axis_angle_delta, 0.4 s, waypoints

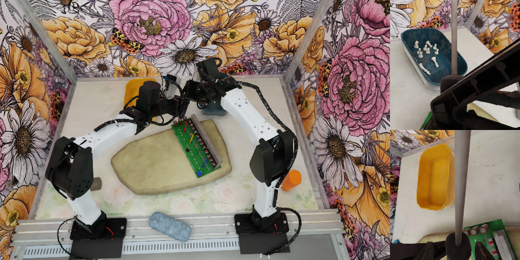R 449 -38 234, 48 51 -72, 8 -84 -54, 43. L 433 -25 215, 54 -73 -41, -64 -68 36, 26. Camera -113 -39 919, 50 -3 -86, -3 -100 1

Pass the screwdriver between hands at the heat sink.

right position: 0.1 0.0 -0.2; rotation: -0.19 -0.73 -0.65 0.5; gripper: 4.3
left position: 0.0 0.0 0.0; rotation: -0.40 0.21 -0.89 0.1; gripper: 0.0
